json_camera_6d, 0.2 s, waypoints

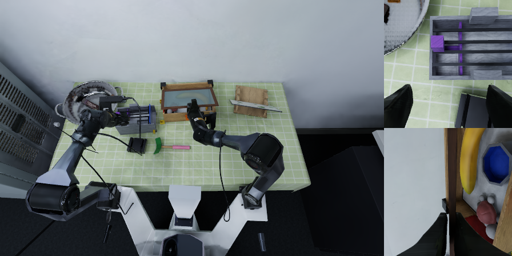R -6 -100 927, -25 -59 77, 2 79 61, 5. L -326 -36 865, -7 -2 100, 100 -6 7, 69. Camera 938, 2 -46 -89
{"right": {"position": [-0.006, -0.100, 0.927], "rotation": [0.969, -0.166, 0.182, 0.020, 0.789, 0.614], "gripper": 0.005}, "left": {"position": [-0.326, -0.036, 0.865], "rotation": [-0.057, -0.998, -0.020, 0.996, -0.058, 0.066], "gripper": 0.069}}

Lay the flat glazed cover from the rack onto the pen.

{"right": {"position": [-0.008, -0.105, 0.922], "rotation": [0.967, -0.169, 0.190, 0.014, 0.780, 0.625], "gripper": 0.000}, "left": {"position": [-0.326, -0.039, 0.864], "rotation": [-0.064, -0.998, -0.030, 0.996, -0.065, 0.056], "gripper": 0.070}}
